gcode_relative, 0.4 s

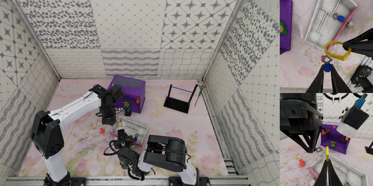R 241 32 130, 98 20 -4, 21 -98 4, 4. L 280 92 142, -2 -4 -100, -99 -12 2, 18. Camera -117 -56 884, 63 -1 -78, -1 -100 1

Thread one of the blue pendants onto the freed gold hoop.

T1 G91 G1 X-1.8 Y8.0 Z-0.7 A-0.1 B0.0 C2.8 S0.0
T2 G91 G1 X0.3 Y0.3 Z-0.2 A0.1 B-0.1 C0.0 S13.6
